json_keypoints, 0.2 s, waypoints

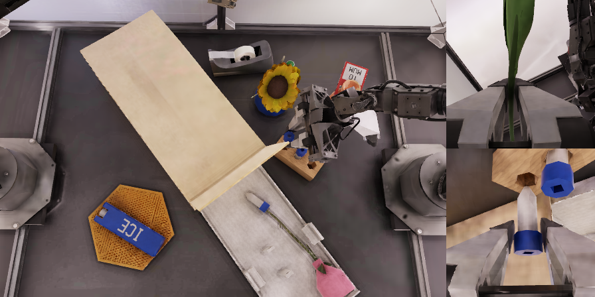R 94 -149 91, -4 53 -85, -100 -6 1, 22. L 215 -96 437, -12 -98 -16, -90 17 -39, 4. Camera -148 -5 773, 30 0 -95, 1 -100 1
{"right": {"points": [99.1, -212.5, 192.2, 114.9, -147.6, 90.4, 73.1, -150.2, 90.8]}, "left": {"points": [229.0, 21.1, 456.6, 204.2, -94.4, 432.6, 225.4, -98.5, 441.9]}}

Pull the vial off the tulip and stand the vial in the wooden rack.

{"right": {"points": [98.4, -212.4, 191.0, 104.6, -148.5, 89.1, 84.6, -149.4, 89.3]}, "left": {"points": [228.8, 21.1, 456.1, 205.8, -94.8, 432.8, 223.9, -98.3, 440.7]}}
